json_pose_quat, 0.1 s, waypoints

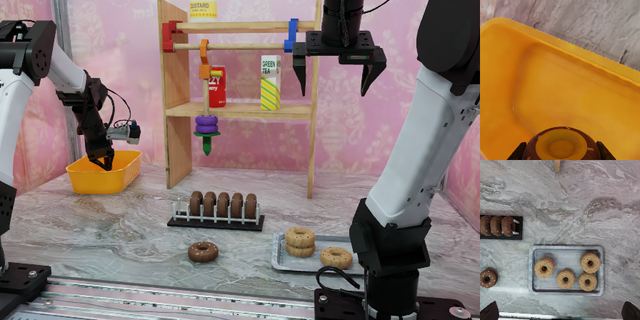R 211 -231 302, 45 2 -89, 6 -100 0, 95. L 532 361 70, 52 1 -85, -77 -44 -47, 55. Camera -508 -185 358, 96 15 -25, 16 -99 0
{"right": {"position": [0.211, -0.231, 0.302], "rotation": [0.006, -0.972, -0.027, -0.233], "gripper": 0.095}, "left": {"position": [0.532, 0.361, 0.070], "rotation": [0.147, -0.817, 0.510, -0.227], "gripper": 0.055}}

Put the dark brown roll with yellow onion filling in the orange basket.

{"right": {"position": [0.211, -0.231, 0.303], "rotation": [0.006, -0.972, -0.028, -0.233]}, "left": {"position": [0.539, 0.366, 0.057], "rotation": [0.162, -0.808, 0.512, -0.241], "gripper": 0.043}}
